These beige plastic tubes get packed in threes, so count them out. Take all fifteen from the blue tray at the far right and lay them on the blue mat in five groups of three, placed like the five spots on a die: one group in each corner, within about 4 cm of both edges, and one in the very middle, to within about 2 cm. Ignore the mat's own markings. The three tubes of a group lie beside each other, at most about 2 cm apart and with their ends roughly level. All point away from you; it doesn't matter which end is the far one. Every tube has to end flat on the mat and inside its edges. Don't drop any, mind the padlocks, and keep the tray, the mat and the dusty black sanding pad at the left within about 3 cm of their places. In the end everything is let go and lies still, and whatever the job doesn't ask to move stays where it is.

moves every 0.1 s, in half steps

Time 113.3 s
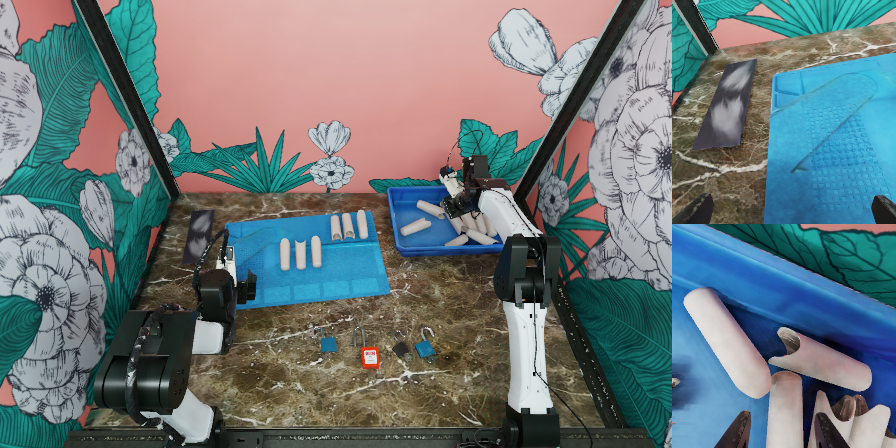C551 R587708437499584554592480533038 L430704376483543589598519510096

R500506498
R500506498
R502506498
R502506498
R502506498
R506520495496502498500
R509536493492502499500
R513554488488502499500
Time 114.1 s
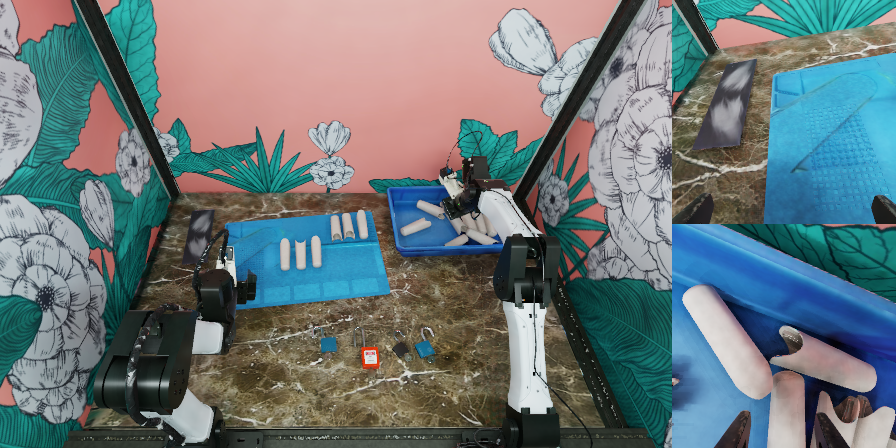C551 R587711436498585553592481534038 L430704376483543589598519510096

R519566486486504500500
R517554486488504499500
R513540488490502499500
R509530489492502499500
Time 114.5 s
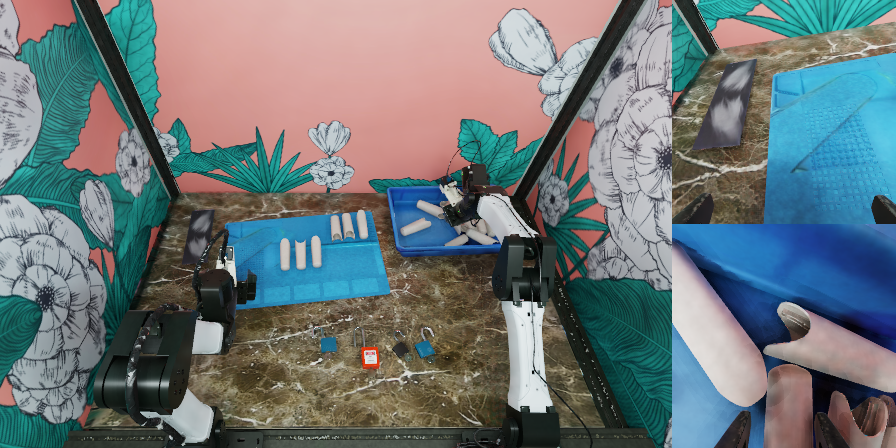C551 R589719435499587548593483533038 L430704376483543589598519510096

R505528489492502499500
R505526489492500499500
R505526491492502499500
R505522491494502499500
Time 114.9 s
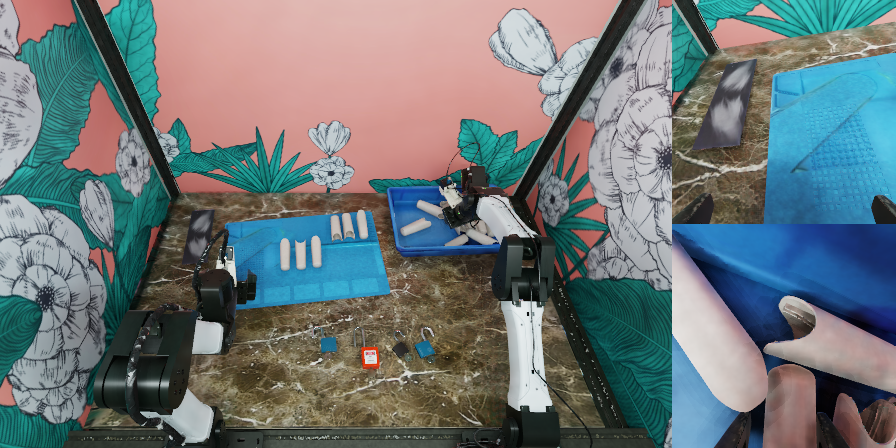C551 R589720435499588548593483533038 L430704376483543589598519510096

R505522489494502499500
R505524487492502499471
R505524487492502499471
R505522489492500499481
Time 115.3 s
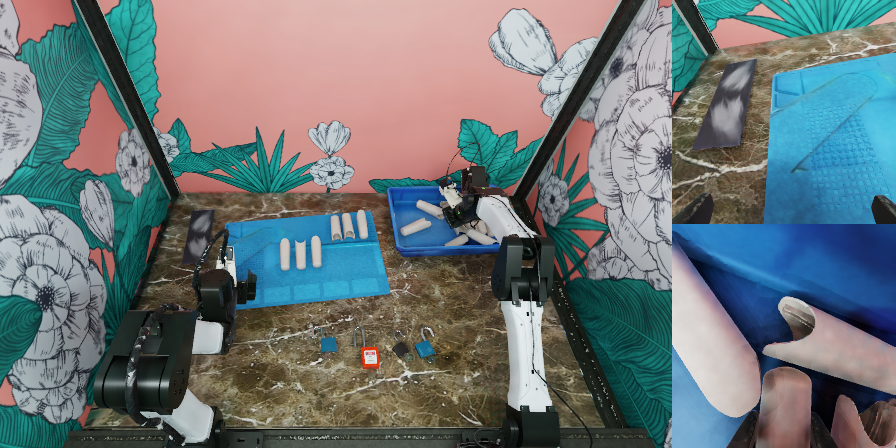C551 R589720435499588548593483533028 L430704376483543589598519510096

R505522489492500499482
R505522487492502499482
R503488494500502500490
R504456500506502499490
R502412502508502501490
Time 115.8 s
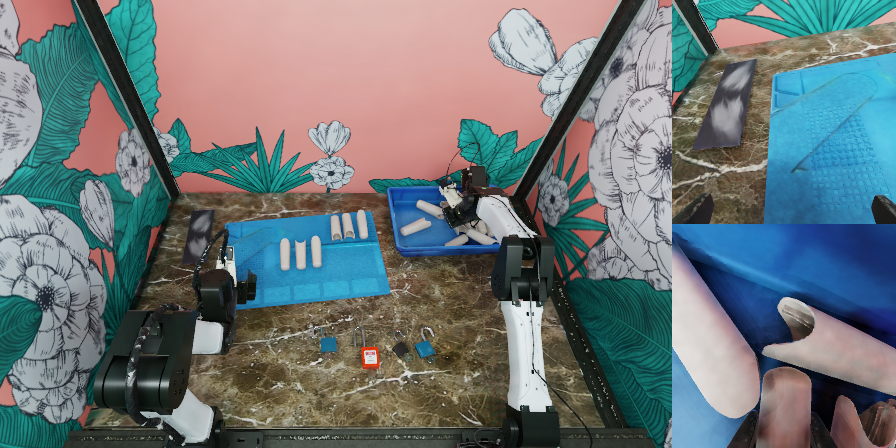C551 R589720435499588548593483533028 L430704376483543589598519510096

R501366506512504501490
R469342490513506505490
R469360491513506505490
R444374466507508507490
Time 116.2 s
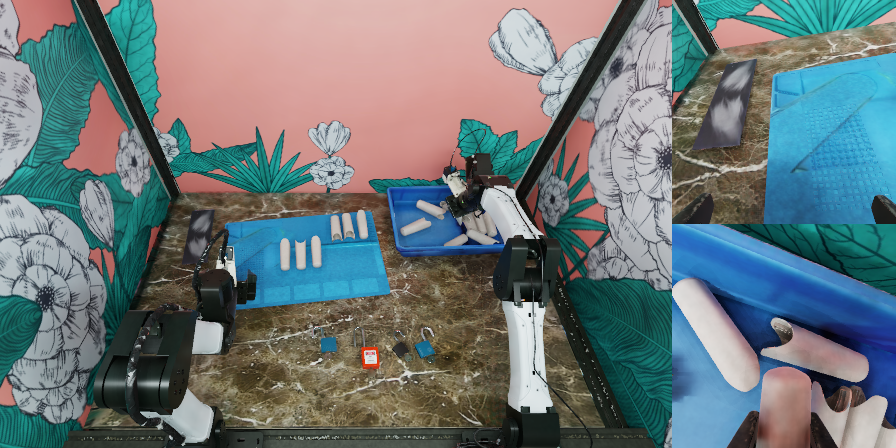C551 R588707436499586551593483531028 L430704376483543589598519510096

R425400456505508507490
R411416448503508508490
R411420448505510507490
R442426468511510505490
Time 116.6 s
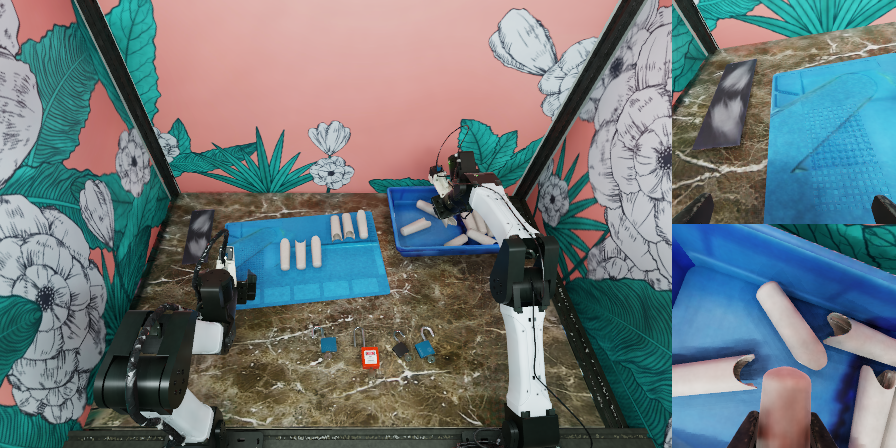C551 R574702428495588547594488532028 L430704376483543589598519510096

R448430472513514507490
R446430472513514507490
R436430465513514509490
R445426476515512506490
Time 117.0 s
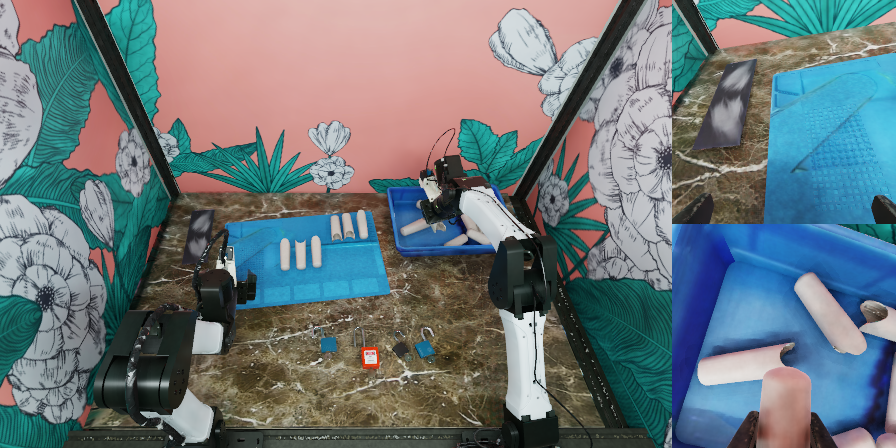C551 R565701422495588546595490529028 L430704376483543589598519510096

R439426473517510508490
R439428473517512508490
R433434463515514508490
R445434476515512508490
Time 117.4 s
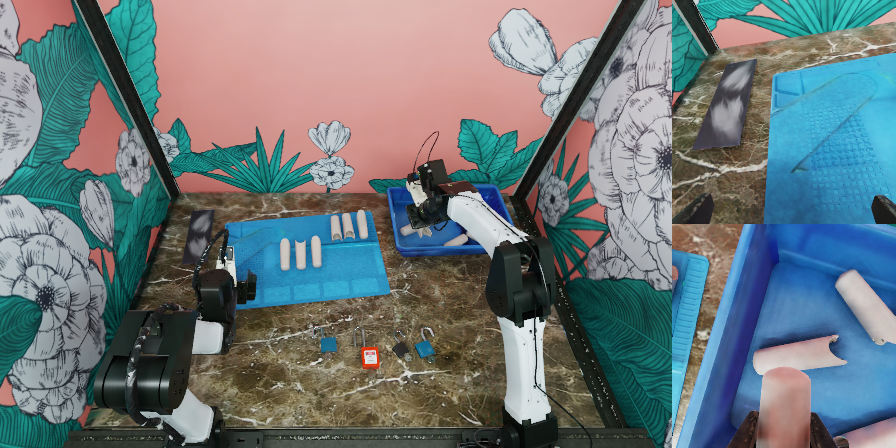C551 R554700416493588547596493527028 L430704376483543589598519510096

R443436474515512508490
R442438470515514510490
R435440461515514510490
R446438472515512508490
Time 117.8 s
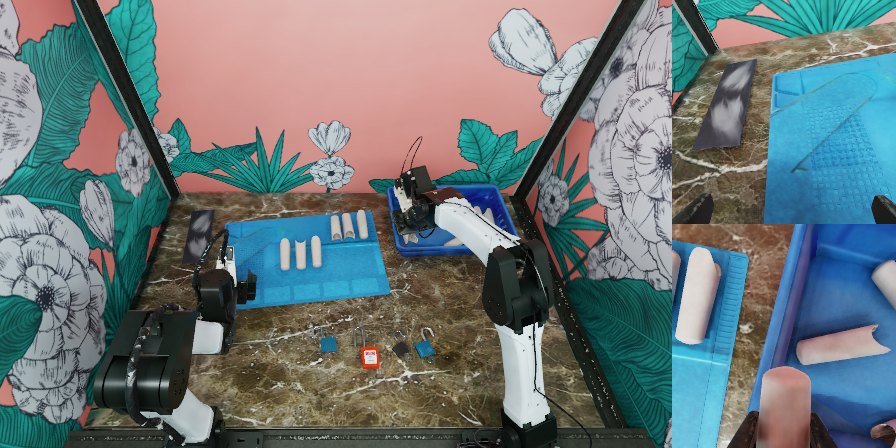C551 R544699410492588548597496525028 L430704376483543589598519510096

R440436473515512510490
R442440472515514510490
R437444463515514510490
R450444469515512510490
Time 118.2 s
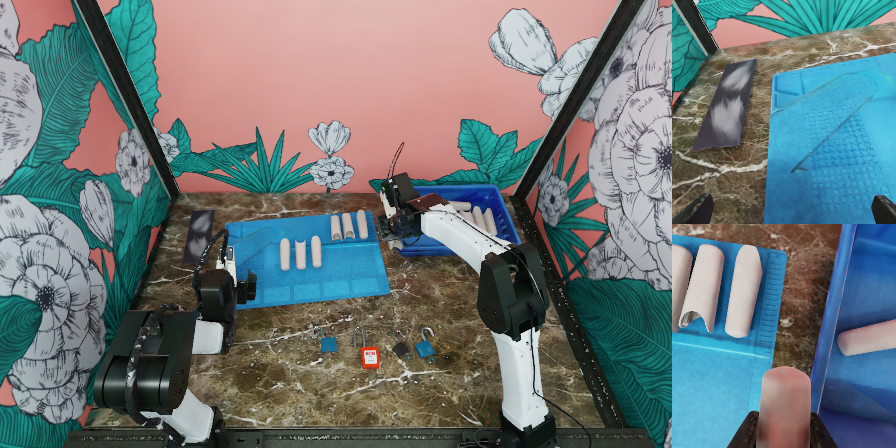C551 R533699404490587548597498523028 L430704376483543589598519510096

R446446470515512510490
R444450470516514512490
R436454465516516512490
R448454472515514510490
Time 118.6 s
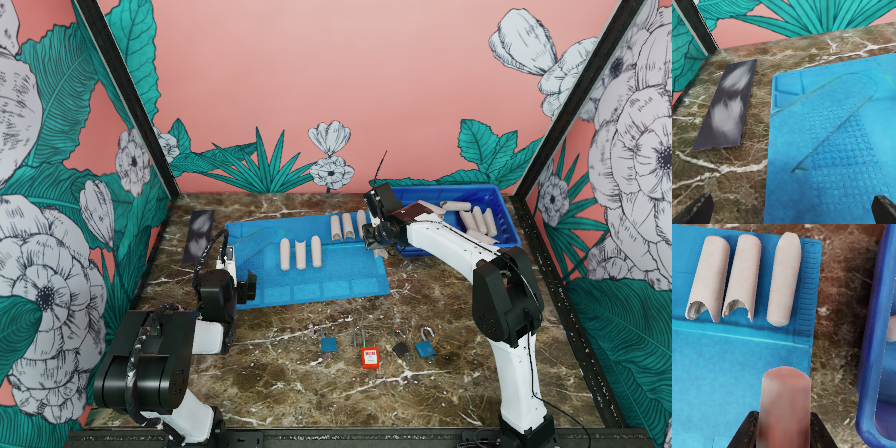C551 R523700398489586549598501520028 L430704376483543589598519510096

R452466471514512513490
R461480474514514513490
R465492472514516513490
R474478485513514511490
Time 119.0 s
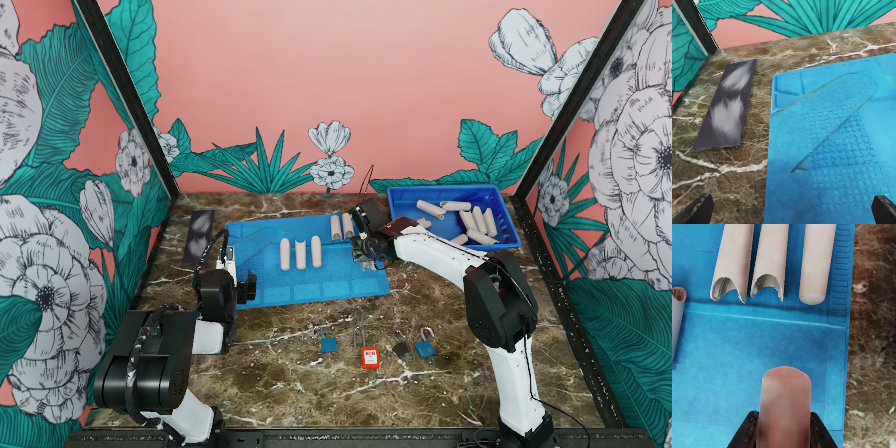C551 R517706392488586549598504517028 L430704376483543589598519510096

R479478494513510509490
R491478505511510507490
R500490504508510503490
R504500502504510500490
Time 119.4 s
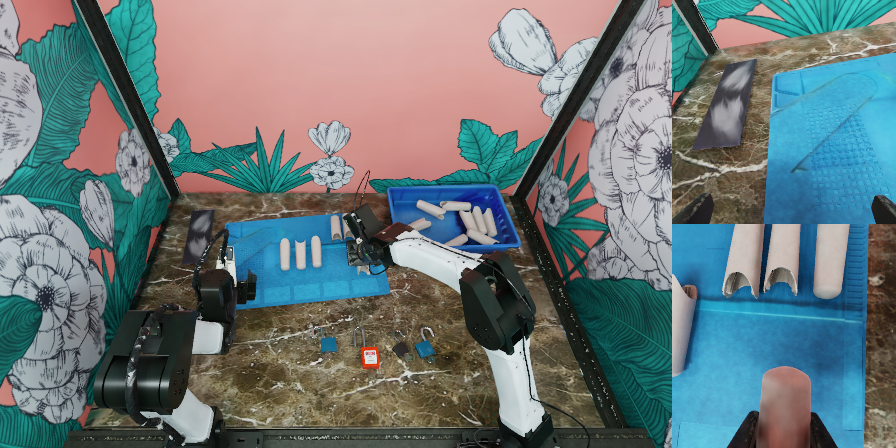C551 R514706391487586550599506516028 L430704376483543589598519510096

R504504500504508498490
R504508500504506498490
R504512500502506496490
R506518497502506496490
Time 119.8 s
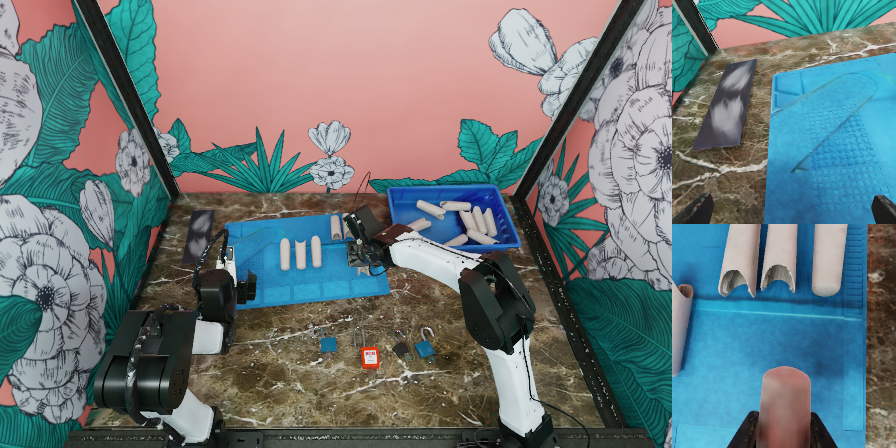C551 R515708391487586550599506514028 L430704376483543589598519510096

R506520497499506494490
R506518497499504494490
R504512500502504496490
R504504500504504496490
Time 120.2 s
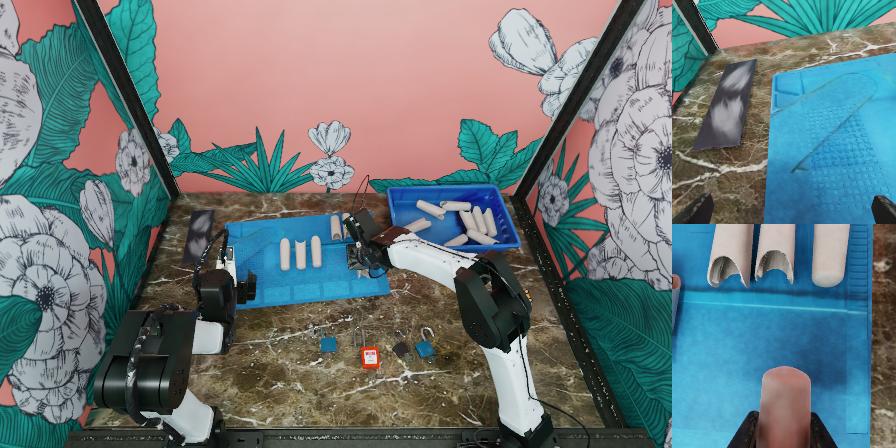C551 R515711391488587548599506514028 L430704376483543589598519510096

R504498500504504498490
R504498500504504498490
R504498500504504498490
R504498500504504498490
R504496500504504498490
R504498500504504498490
R504496500504504498490
R504496500504504498490
R504496500504504498490
R504496500504504498490
R504496500504504498490
R504496500504504498490
R504496500504504498490
R502496500
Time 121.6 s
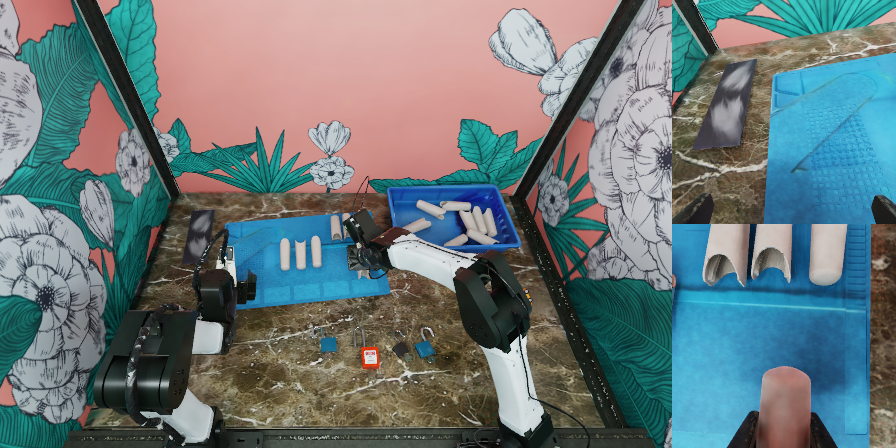C551 R515711391489587549599505513028 L430704376483543589598519510096

R500494500
R498492500
R498492500
R500492500
R500492500
R500494500
R500492500
R498492500
R498492500
R498514500499496494490
R496538500497492490490
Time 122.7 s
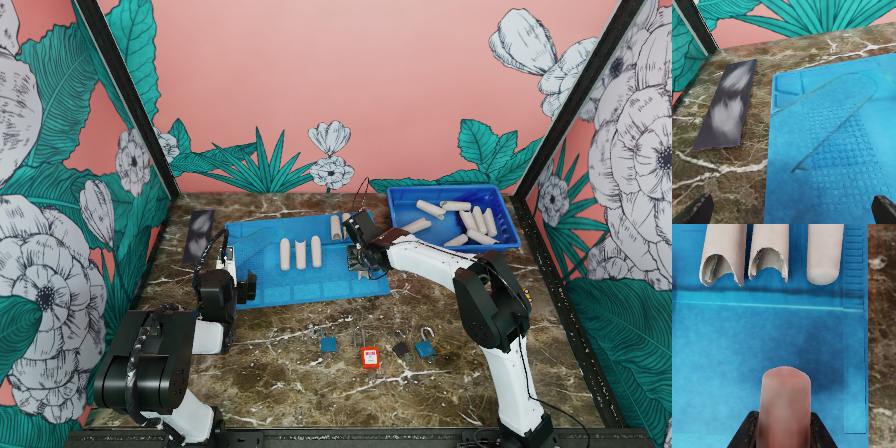C551 R516712391490587549599504513028 L430704376483543589598519510096

R498546498497492490490
R498546498495492491490
R500530498497494492490
R500522498497496494490
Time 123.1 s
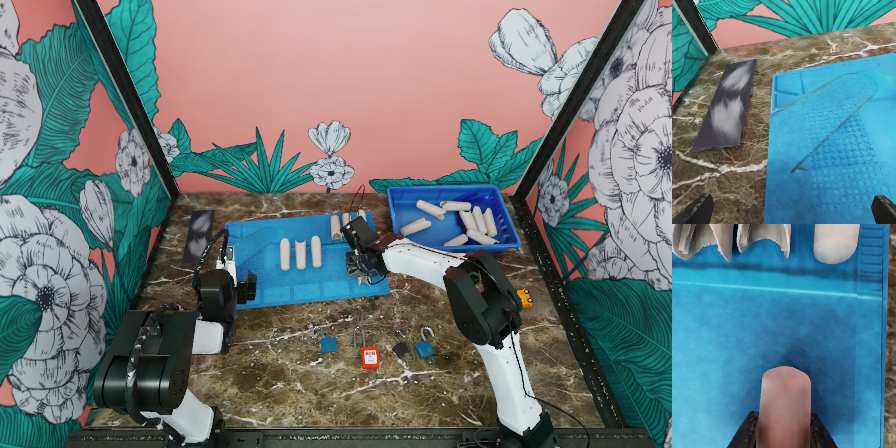C551 R516719390493588546599501515028 L430704376483543589598519510096

R500522498497496494490
R500524498497496494490
R500520498497496494490
R498512500
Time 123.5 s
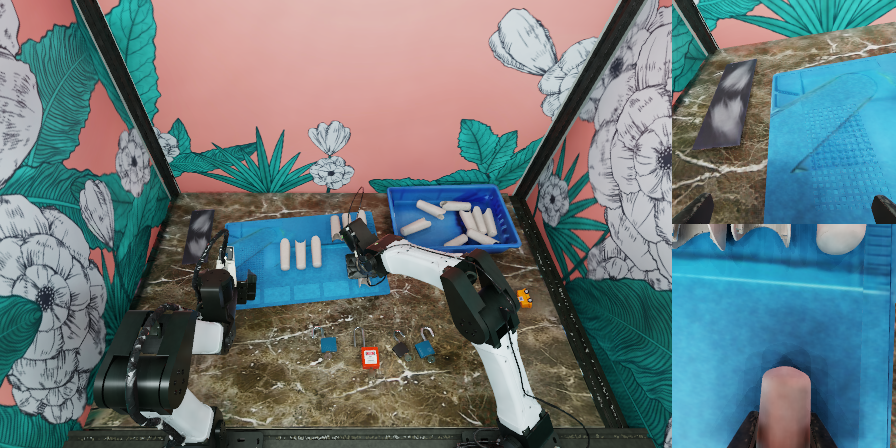C551 R516721390493589545599500515028 L430704376483543589598519510096

R498510500500496496517
R500510500500496496517
R500510500500496496514
R500508498
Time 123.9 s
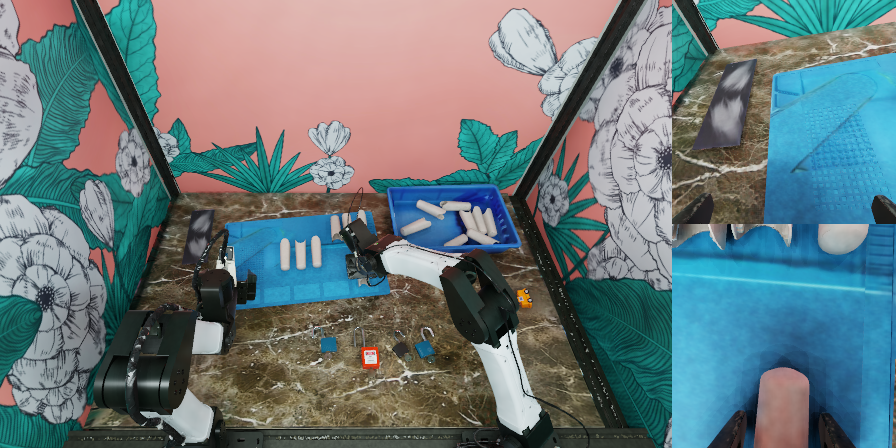C551 R516721390493589546599500515043 L430704376483543589598519510096

R500508498
R500508498
R498478504504498500500 L521498504498500498500
R495448509509498505500 L539494508493500495500
R495448509509498505500 L535494506493498495500
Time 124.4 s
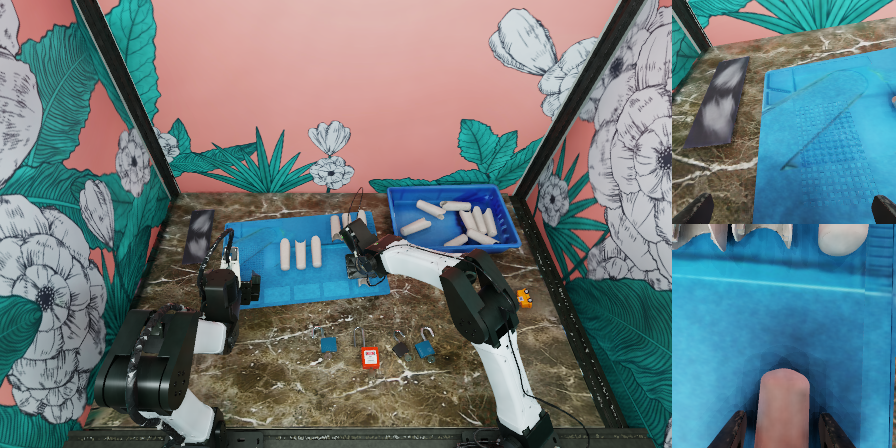C551 R516721390493589546599500515043 L433705377485545588598518507096

R498420516513496505500 L544488511493496493500
R501392524515492504500 L550490510489492493500
R501368530519490506500 L564492511487492491500
R513368547520484502500 L572494512483492490486
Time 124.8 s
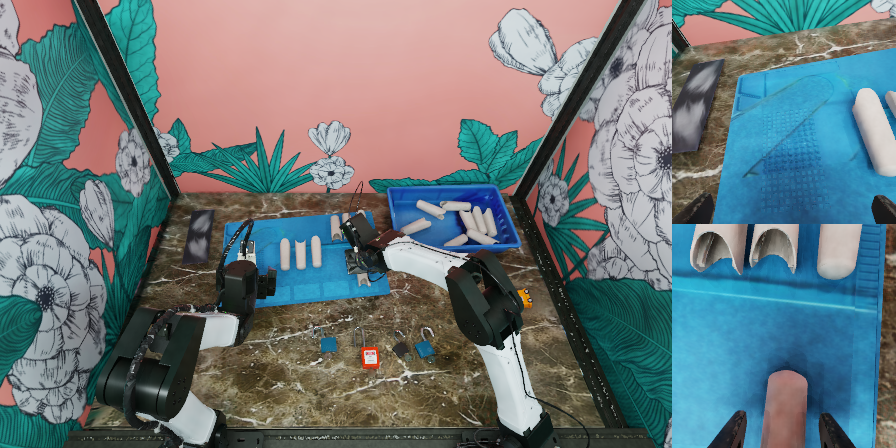C551 R515714392491587549598500518043 L444703379488549587599515505093

R531380561520478496500 L569500508481488490486
R548400569519474490500 L571504506477488491492
R538426548513478492500 L542514499479488494500
R535436544511474491500 L540522495477488495473
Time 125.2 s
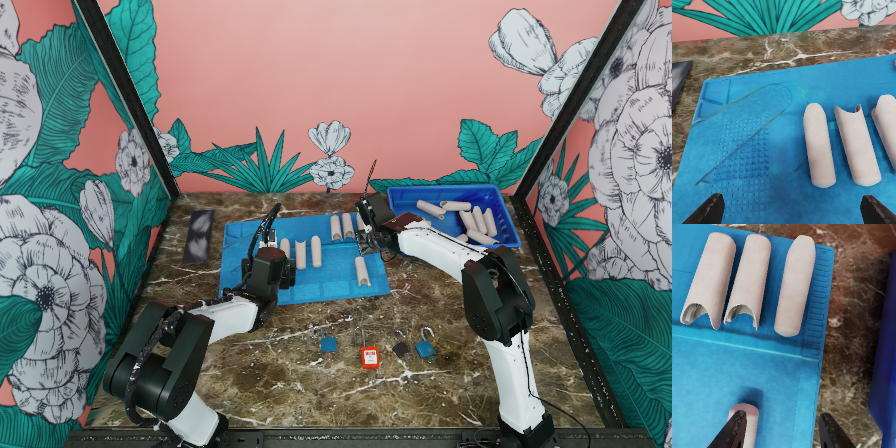C551 R523705402491584554597494525043 L457700382491554584599509505076

R534436550513470490500 L546526495475488495474
R536428564517464490500 L567520502475488493486
R528440551513472494500 L552512500481490496500
R534452552513472492500 L546514497479490496493
